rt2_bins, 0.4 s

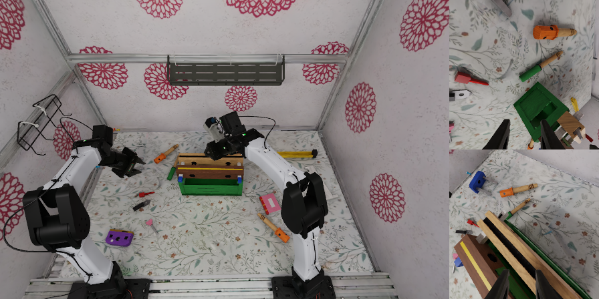R 437 4 207, 38 60 -71, 65 -71 -25, 30. L 406 282 152, 35 -40 -85, 70 -49 52, 35. Camera -117 -51 881, 64 0 -77, -1 -100 -1

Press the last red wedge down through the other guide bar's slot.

0 128 129 128 128 128 128 171 114 147 117 122 162 174 155
